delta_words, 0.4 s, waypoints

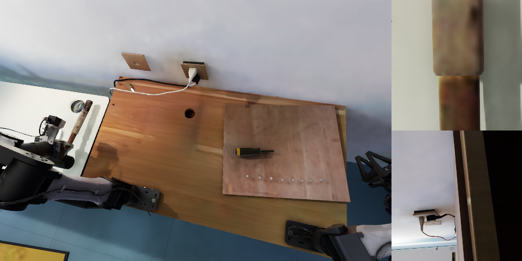R 480 704 125, -54 6 84, -2 100 -8, 50. L -558 683 187, 8 93 37, 97 1 -24, 20. Camera 722, -10 94 32, 99 11 0

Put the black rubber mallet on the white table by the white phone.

R right 0 tipaway 0 close 1 L right 2 down 20 near 2 ccw 1 tipright 1 open 24
